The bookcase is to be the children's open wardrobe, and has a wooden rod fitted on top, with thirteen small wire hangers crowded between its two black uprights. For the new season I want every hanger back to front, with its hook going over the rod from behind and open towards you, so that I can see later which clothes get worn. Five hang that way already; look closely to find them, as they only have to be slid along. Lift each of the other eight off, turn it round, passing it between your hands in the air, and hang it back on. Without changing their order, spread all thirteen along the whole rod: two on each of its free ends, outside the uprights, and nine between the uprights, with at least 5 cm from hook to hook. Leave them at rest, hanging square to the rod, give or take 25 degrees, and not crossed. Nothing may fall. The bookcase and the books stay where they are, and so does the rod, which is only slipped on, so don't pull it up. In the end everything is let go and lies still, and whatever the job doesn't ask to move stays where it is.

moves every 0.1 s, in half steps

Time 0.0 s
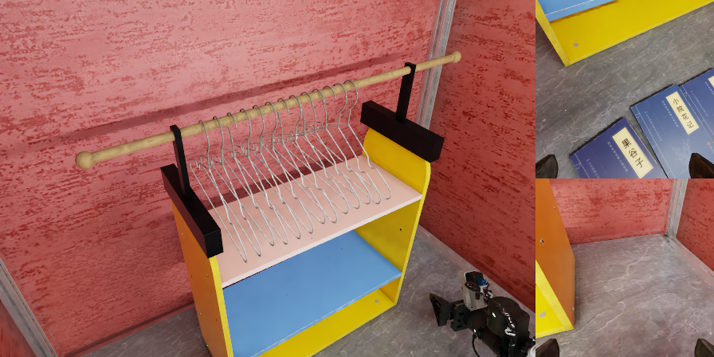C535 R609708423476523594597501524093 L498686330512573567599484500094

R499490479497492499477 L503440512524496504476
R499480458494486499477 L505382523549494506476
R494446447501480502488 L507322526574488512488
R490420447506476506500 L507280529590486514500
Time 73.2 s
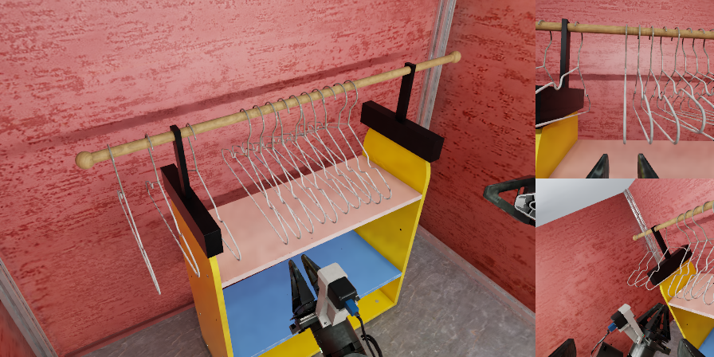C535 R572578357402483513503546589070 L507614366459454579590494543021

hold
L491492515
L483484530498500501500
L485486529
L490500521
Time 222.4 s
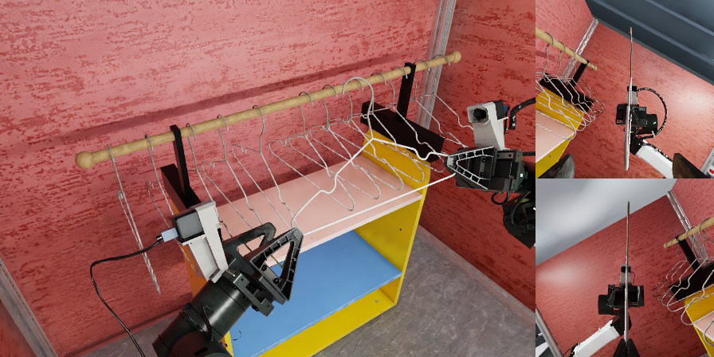C535 R566583385410463476460547579002 L503583350567464565543448426070

L535482551491508494466
L522488552493506493466
L504500533494502494482
L496504512497498495500
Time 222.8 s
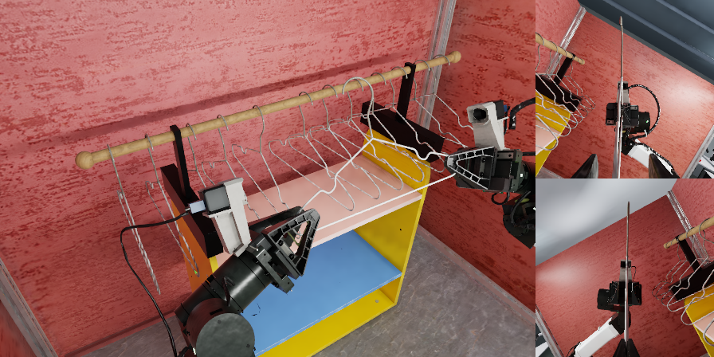C535 R566583385410463476460547579002 L509580355572465560539448424036

L492504503498496497464
L491502501500496496464
L492502503500496496486
L494502502
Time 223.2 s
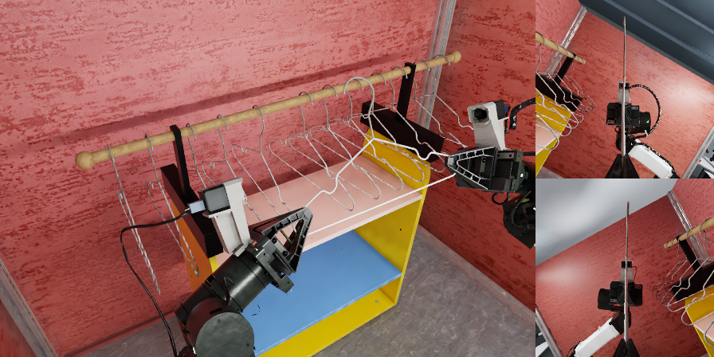C535 R566583385410463476460547579002 L509580355572466560539448424002

L494502502
L493502500
R498502501500500500540 L494500502
R498502501500500500540 L496498500
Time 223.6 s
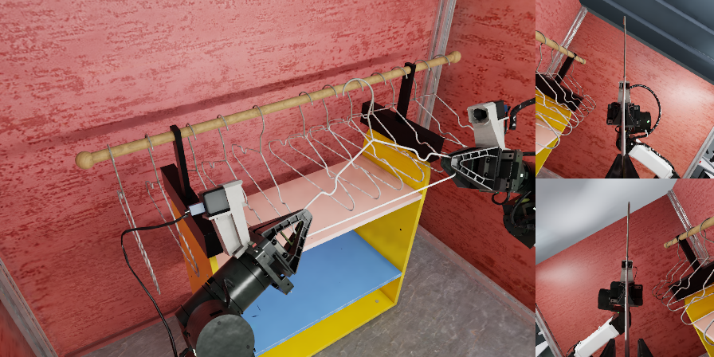C535 R566583385410463476460547579028 L509581355572465561539448424002

R498500501500500500528 L496496500
R498500501 L497496499
R500500500 L497496499
hold
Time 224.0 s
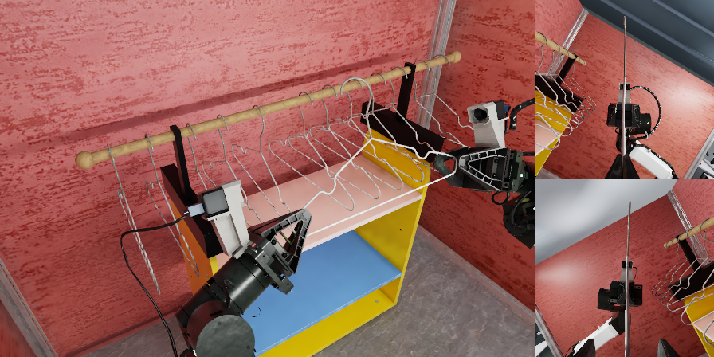C535 R566583385410463476460546579044 L509581355571465561539447424002

hold
hold
R529512498501498502526
R558524494503498501526
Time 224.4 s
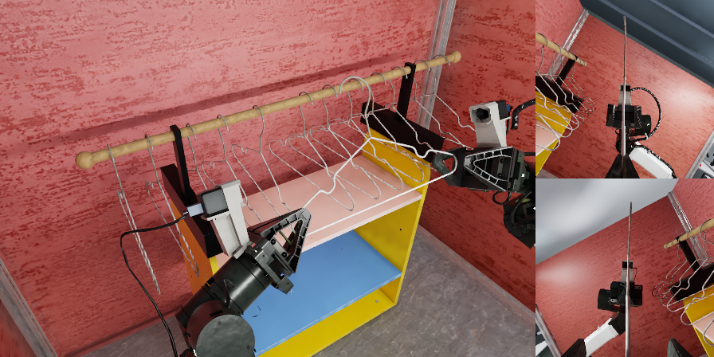C535 R568583386410462477460546580063 L508581355570464561539447425002

R568528499501508502513 L503500493510474508499
R562522496500516500500 L507502488520450513499
R546522490499532498500 L512510474529422522499
R536530493497548495500 L514514467535404532499
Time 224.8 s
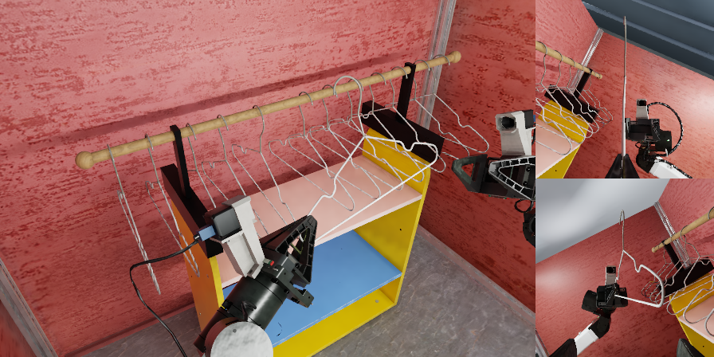C535 R578587386408462488470546583069 L511581350556461573558455431002

R536530493497560495500 L511514462541398533499
R538528497497564495500 L502512466542396532499
R528522503496548498500 L492510469543402527499
R513520509493528500500 L488506467545406521499
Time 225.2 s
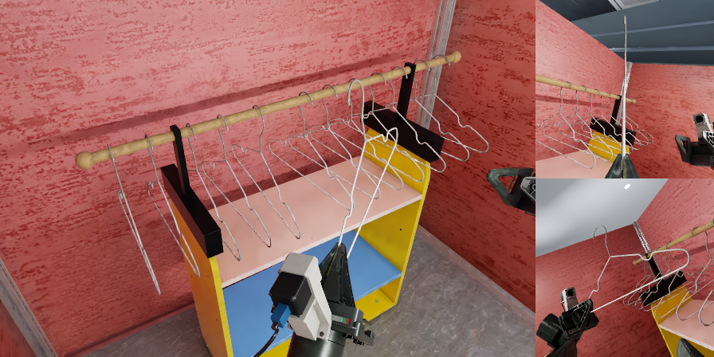C535 R586585376409460509491541591069 L518583340528450582587477456002

R497526525489514498500 L489508464545406518499
R491528530489506498500 L493504457547408517499
R488528529488504496500 L495500444549414514499
R489522524491502497500 L493494431550418511499
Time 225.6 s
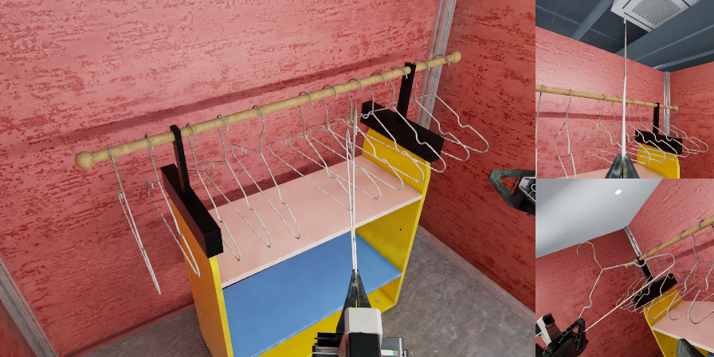C535 R586587379409461514495544590069 L523591337503440580599492491002

R490518518493500497500 L503496453537446509499
R491514513 L516500478523474509499
R492514510 L512494492514490507499
R493510507 L515494497510500505499
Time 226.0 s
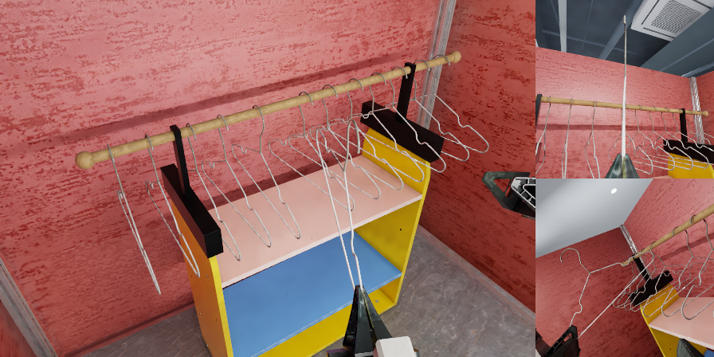C535 R585589381409463516496547588069 L523593334490434574600495509002

L518490495510504505499
R501496497 L521490496508508505499
R502496496 L523492499508508505499
R502496496 L523494499506510506499
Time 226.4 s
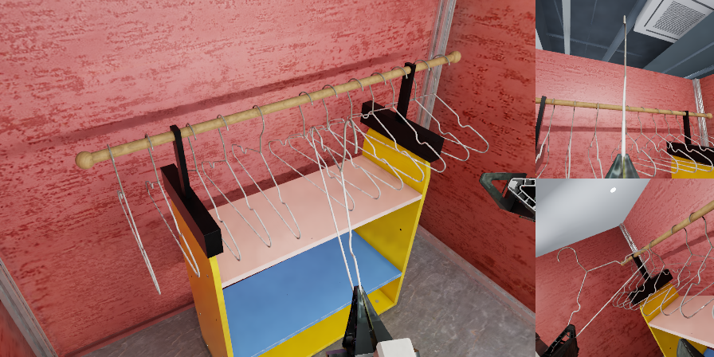C535 R584589381408463515496547588069 L523593333489433573599495510002

R502496496 L522494500506510506499
R502496496 L518494498506508506499
R502498499 L514494496505506504499
R502498499 L509496499502504503499
